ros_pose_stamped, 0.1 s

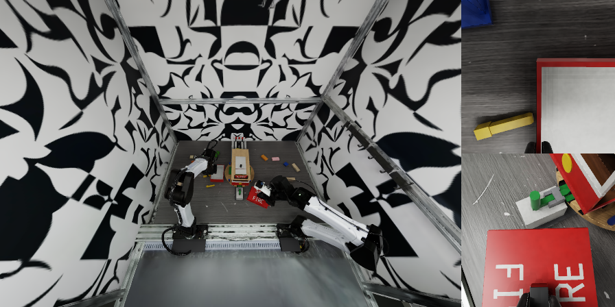R 165 -104 151, 27 57 -77, 90 -43 0, 12. L 378 213 61, 27 -2 -96, -4 -100 0, 3. Camera -116 79 904, 62 -1 -78, -1 -100 1
right_pose: {position: {x: 0.1652, y: -0.1044, z: 0.1513}, orientation: {x: -0.797, y: -0.502, z: -0.283, w: 0.182}}
right_gripper: {position: 0.0117}
left_pose: {position: {x: 0.3776, y: 0.2128, z: 0.0608}, orientation: {x: 0.991, y: -0.020, z: 0.135, w: 0.005}}
left_gripper: {position: 0.0030}

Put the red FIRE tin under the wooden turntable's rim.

right_pose: {position: {x: 0.1653, y: -0.1043, z: 0.1514}, orientation: {x: -0.797, y: -0.502, z: -0.283, w: 0.181}}
right_gripper: {position: 0.0000}
left_pose: {position: {x: 0.3791, y: 0.2095, z: 0.0463}, orientation: {x: 0.991, y: -0.023, z: 0.130, w: 0.004}}
left_gripper: {position: 0.0000}
